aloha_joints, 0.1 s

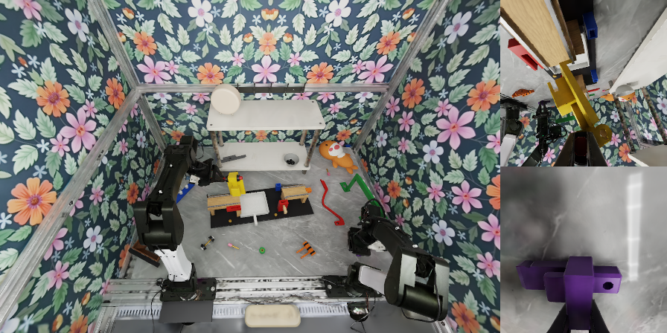R joints -19 68 26 -46 -3 82, 146 -354 17, 3 1 -100, -98 19 -3, 17. L joints 0 102 94 -71 42 -90, 367 190 220, 13 -66 -74, 98 -2 19, 13. Camera -125 84 908, 63 -1 -78, -2 -100 0
[-0.005, 1.774, 1.643, -1.234, 0.733, -1.566, 0.14, -0.334, 1.180, 0.461, -0.811, -0.044, 1.429, 0.18]

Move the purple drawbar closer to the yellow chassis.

[-0.005, 1.774, 1.643, -1.234, 0.733, -1.566, 0.00, -0.339, 1.153, 0.503, -0.933, -0.045, 1.422, 0.00]
